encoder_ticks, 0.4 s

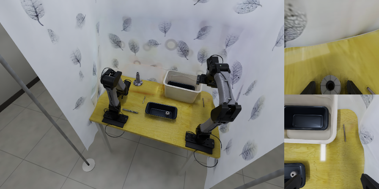R joints 16 77 99 -85 8 13, 269 -272 309, 45 0 -89, 2 -100 1, 92. L joints -2 89 21 2 -54 -62, 237 464 23, 27 80 -53, 95 -31 0, 50. Camera -570 -74 998, 65 21 -73, 31 -95 0
2229,2921,3173,1077,2135,2199,92,2027,3062,2288,2075,1438,1345,50

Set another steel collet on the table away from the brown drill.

2229,2921,3173,1077,2135,2199,92,2027,3062,2288,2075,1438,1345,0
